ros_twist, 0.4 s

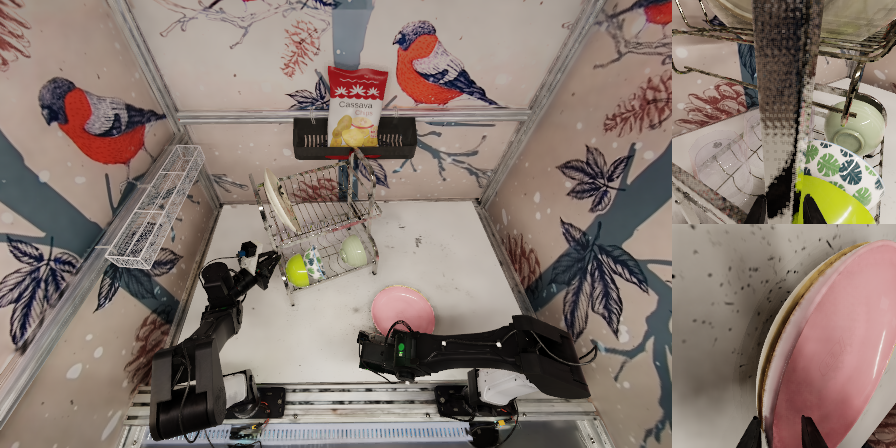R 141 -117 57, 54 -16 -83, 78 -27 56, 21. L 346 245 201, 77 -63 -10, -63 -78 2, 21. Camera -111 62 898, 64 0 -77, -1 -100 -1

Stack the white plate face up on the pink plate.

right_twist: {linear: {x: -0.008, y: 0.003, z: 0.017}, angular: {x: 0.00, y: 0.00, z: 0.00}}
right_gripper: {position: 0.022}
left_twist: {linear: {x: 0.000, y: 0.000, z: -0.001}, angular: {x: 0.00, y: 0.00, z: 0.00}}
left_gripper: {position: 0.000}
